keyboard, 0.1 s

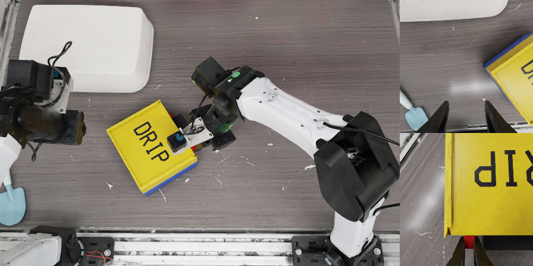R -18 777 243, -44 86 -25, -53 -2 85, 12. L -287 695 253, 3 96 26, 100 -1 -8, 48. Camera 851, -2 94 33, 100 2 0

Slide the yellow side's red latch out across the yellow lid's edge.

R> r2 x12 L> x1
